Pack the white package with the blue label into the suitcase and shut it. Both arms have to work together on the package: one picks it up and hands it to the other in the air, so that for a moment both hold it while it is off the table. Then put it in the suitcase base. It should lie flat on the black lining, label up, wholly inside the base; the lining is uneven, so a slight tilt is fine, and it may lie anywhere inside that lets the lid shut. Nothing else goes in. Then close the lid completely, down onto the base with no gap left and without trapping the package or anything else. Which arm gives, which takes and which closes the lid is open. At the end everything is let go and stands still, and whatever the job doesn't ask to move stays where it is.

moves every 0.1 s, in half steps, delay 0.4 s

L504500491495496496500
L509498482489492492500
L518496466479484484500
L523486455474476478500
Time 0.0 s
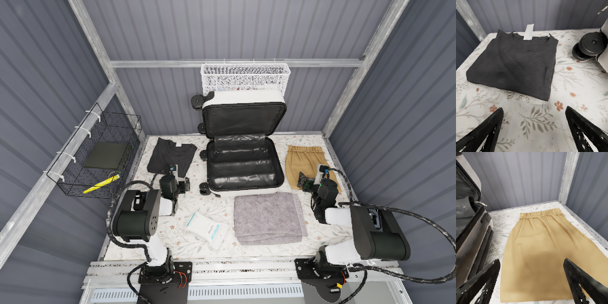C550 R605700378508532594599511488094 L441715381491550586600504508093

L525486446469470475500
L522492444463466473500
L518498439460464473500
L517502433459462472500
L518502429456462472500
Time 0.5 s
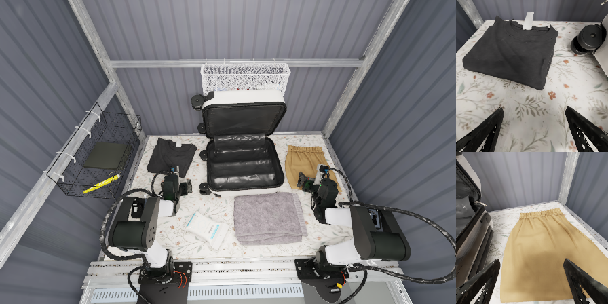C550 R605700378508532594599511488094 L445714375491559580599499513093

L519500427456462472500
L520496426457462473500
L520496423457462473500
L522496420456464472500
L526492422456464472500
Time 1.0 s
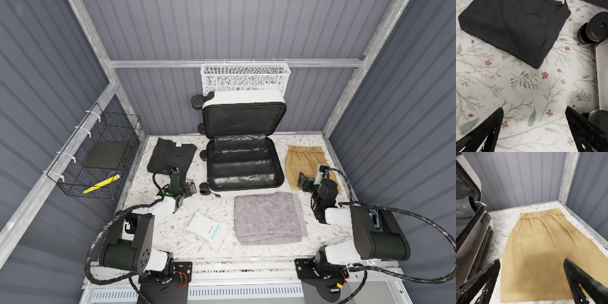C550 R605700378508532594599511488094 L450713366489577563594487532093

L530490420457466471500
L532490419457466471500
L532492417455466469500
L532490417455466469500
L535490416453466470500
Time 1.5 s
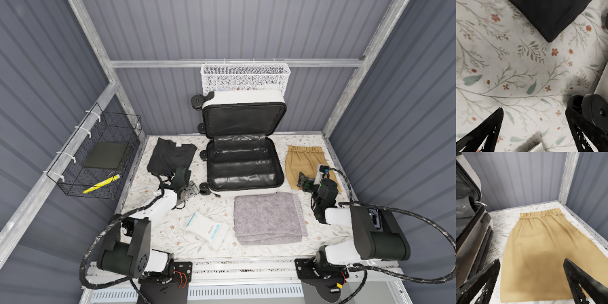C550 R605700378508532594599511488094 L455712355491591541583483554093

L536490415453466470500
L536490415453466470500
L535492416453468473500
L529492431461476479500
L524490441464478481500
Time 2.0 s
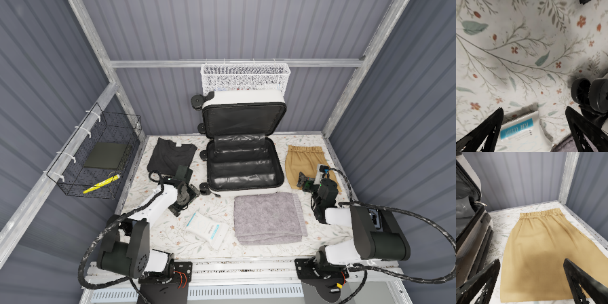C550 R605700378508532594599511488094 L460711344502598519567484572093

L522490447468482483500
L520490450469482485500
L517488453471484486500
L514488458474486488500
L513490460476488489500
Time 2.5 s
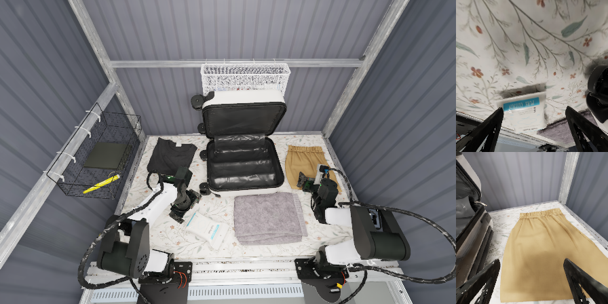C550 R605700378508532594599511488094 L465710334514599503554490584093

L511490461476486489500
L511490461476486489500
L509490462477488490500
L505492466480490493500
L503492470481492496500
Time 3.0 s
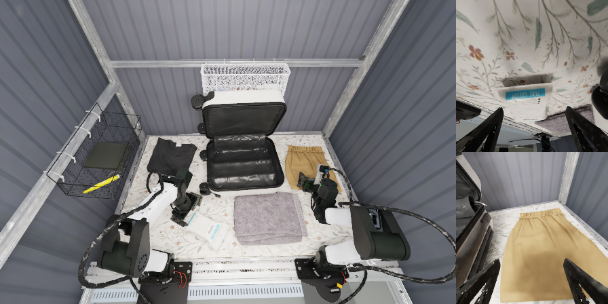C550 R605700378508532594599511488094 L468710330521598495548494587093

L500494473482494497500
L500494473484494498500
L499494474484496498500
L500494477487496498500
L500494483490498500500
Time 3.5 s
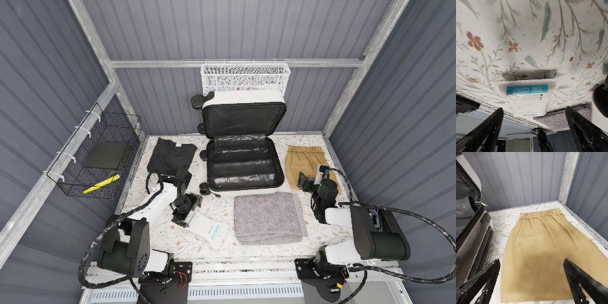C550 R605700378508532594599511488094 L469709328525597492545495589093

L502496491
L501496496
hold
hold
hold
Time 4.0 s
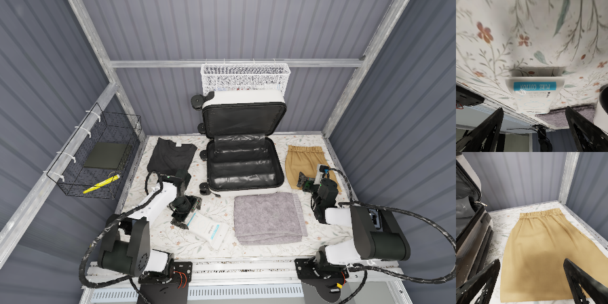C550 R605700378508532594599511488094 L469709325526596487543501590093

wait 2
L506520502503504500500
L510536503501508498500
L510540503500508500500
L509546494500508500500
L508542493503506500500
L508540493
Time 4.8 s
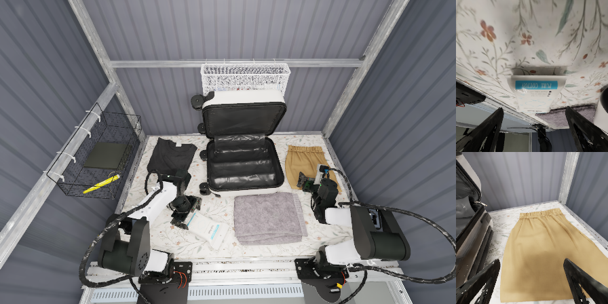C550 R605700378508532594599511488094 L469709325526596486543501590093

L506536495
L505532496
L505530494
L505526494
L503524492
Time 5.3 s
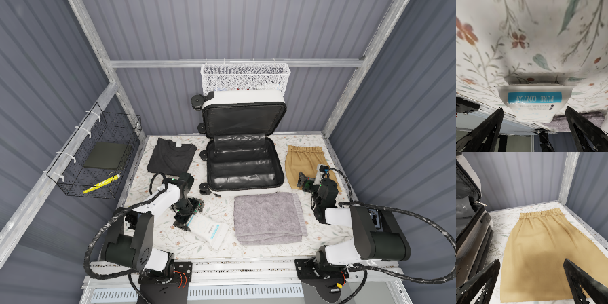C550 R605700378508532594599511488094 L470715325525596486545501589093

L503522492
L503520492
L502518491
L502516491
L502516491
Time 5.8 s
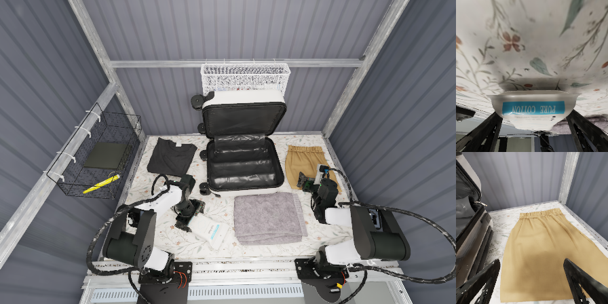C550 R605700378508532594599511488094 L471718325525596486546501589093

L502516491497502500494
L502516491497502500494
L500512493497502500488
L499510492499502502488
L499508492499500502488
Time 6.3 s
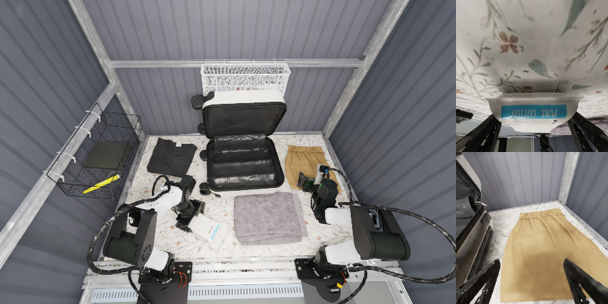C550 R605700378508532594599511488094 L471719325525596487546500589092

L499508492499500502488
L499508492497500500494
L499506492497502500494
L498504493497502500494
L498502493497502500504
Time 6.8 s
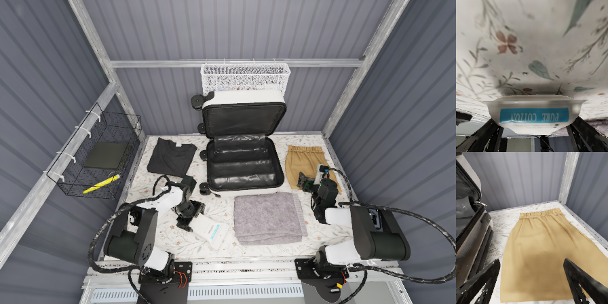C550 R605700378508532594599511488094 L472720325525596486546500589085

L499502492
L498502493
L498502493
L498502493
L498502493
L499502494
L498502493
L498502493
L498502493
L498502493
L498502493
R484490491501494496500 L499486494
R470480483499486492500 L502468497500502500500
R451466469498478486500 L512444501503504500500
R434452461499470482500 L521422508507506500500
R428460459496468482500 L528410526514504498500
R428476456490468480500 L541408538521504496500
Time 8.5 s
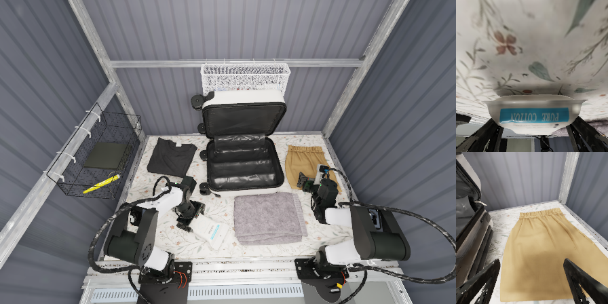C550 R605700377508532594599510488094 L472721325526596487546500589085

R429486455486466479500 L549414539521504496500
R427484454487466478500 L557416540522504497500
R428474456490466477500 L561414545525504496500
R425464460491466478500 L562414551528502496500
R429458462493468480500 L561416553528502496500
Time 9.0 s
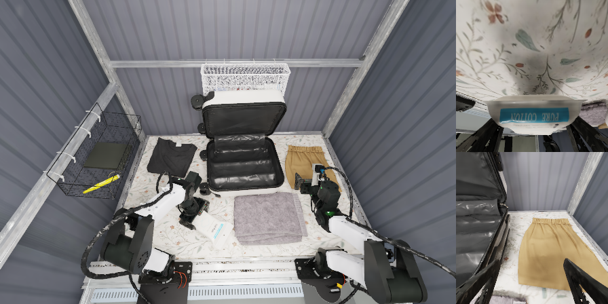C550 R594689371497529596600500503094 L477711325525596487552498586085

R426460462496470479500 L556422562525500496500
R424468461494472478500 L554426572525500496500
R421472462494474478500 L552428578524502495500
R425472464496476479500 L550428580525502496500
R425470467499478482500 L549428581525504496500
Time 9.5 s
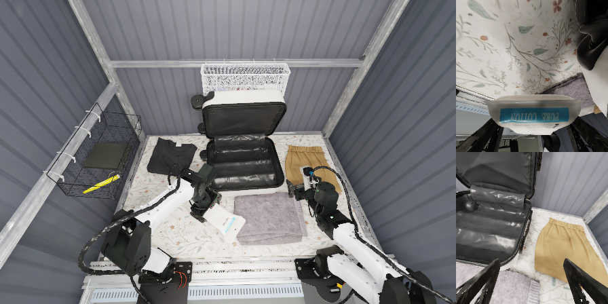C550 R580684362480535592596488525094 L490699330527596496558487580085

R427468468500480483500 L546428582525504496500
R448474479502488487500 L533440567521502496500
R448472479502488487500 L532440564521504496500
R444470478501488486500 L535436566522506494500
R426464472501482486500 L544428578525508493500
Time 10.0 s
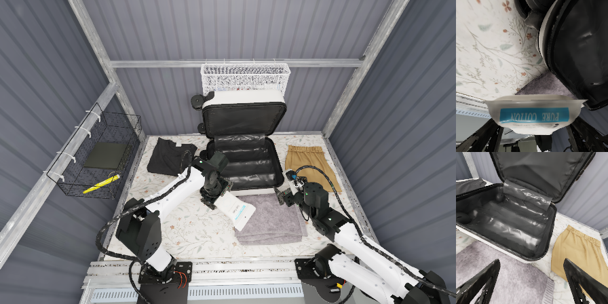C550 R562680354466541584586478545094 L501691342527596504561480577085

R444466481503488490500 L535436566525506493500
R450470480503488490500 L526442552521506496500
R452474481503488490500 L517450540518504496500
R444470478502486491500 L516448542518504496500
R449468482503488492500 L515450541518502496500
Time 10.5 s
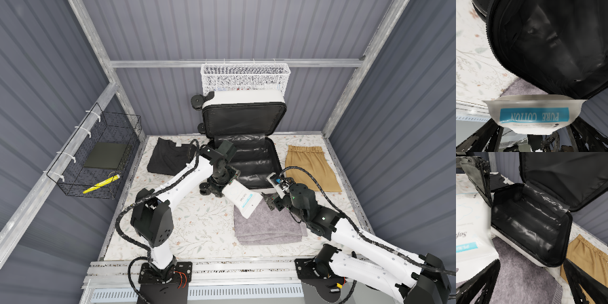C550 R548678349459546579577471557094 L509685353529595509562474574085

R461470486502490494500 L513452537518502496500
R476474492502496497500 L509456532516502495500
R480476493502496497500 L505460526516502495500
R480478493502496497500 L504460525516502495500
R479476492501494498500 L504460525516502495500
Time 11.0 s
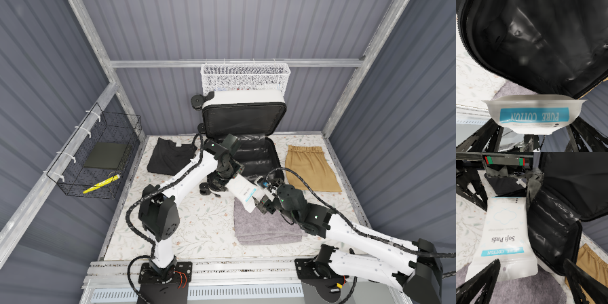C550 R538676345455550574569466564094 L512683357529595511564472572084

R478474493 L504460525516502495500
R479474492503494500500 L504460525516500495500
R476474492503494500500 L503464522514500495500
R479476492 L501474516510500497500
R484476495 L500484510507500498500
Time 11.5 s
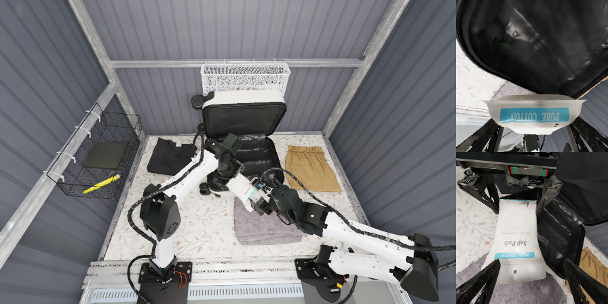C550 R535676343455552573565464567094 L512682358529595512564471571084

R490478497 L499492504
R494478501 L499496502
R496476499 L500496500
R496476499 L502496501
R494476501 L500496500
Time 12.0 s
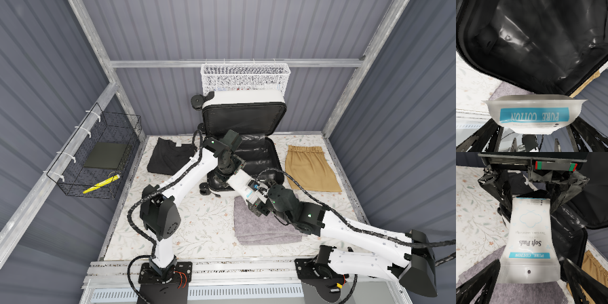C550 R531675342453552571563463568094 L513678360531594517565466569084

R494480501
R496488499
R500496497
hold
hold
hold
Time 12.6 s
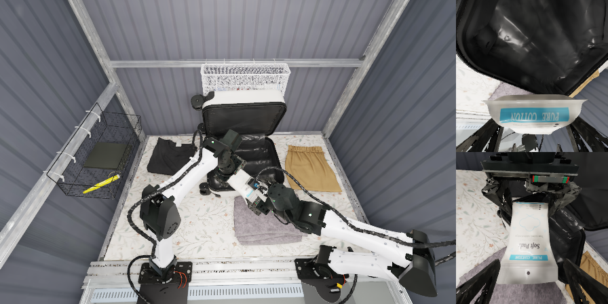C550 R531673342453551572563463568094 L514678360531593518565466568084

hold
L498504499
L500504497
R486502512 L500504497
R473506527503500502500
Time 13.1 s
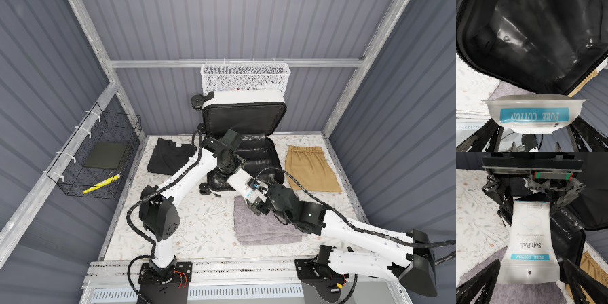C550 R531673342453551572563462568094 L514677360532593518564465568084

R461514539505500504500
R458516543506500505500
R459508542507500508500
R468496536507500510500
R476496532507500510500
R484500528506500509500
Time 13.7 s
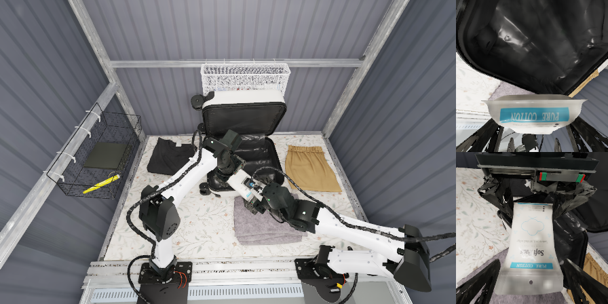C550 R527675344453552572562462568094 L513677360531593518564465568084

R488506523505498506500
R490514520
R491518518
R495524516
R498526513
